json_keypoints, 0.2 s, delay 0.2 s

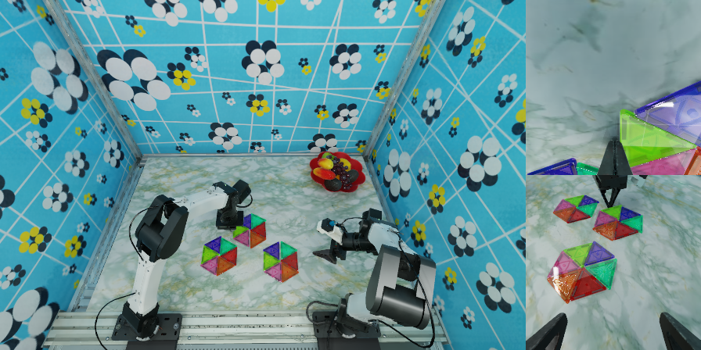R 235 -245 106, 26 78 -56, 94 -33 -1, 84. L 332 72 13, -2 2 -100, 0 -100 -2, 0. Camera -116 -49 898, 64 -1 -77, -1 -100 0
{"right": {"points": [203.2, -338.6, 173.7, 185.8, -227.5, 107.0, 284.1, -261.8, 105.4]}, "left": {"points": [333.9, 69.7, 133.1, 332.0, 62.1, 12.9, 332.0, 82.1, 13.4]}}

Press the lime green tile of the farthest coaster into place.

{"right": {"points": [203.2, -338.6, 173.7, 185.2, -227.1, 107.1, 284.7, -261.9, 105.6]}, "left": {"points": [331.0, 67.7, 135.6, 329.3, 58.8, 15.5, 329.2, 78.8, 15.7]}}
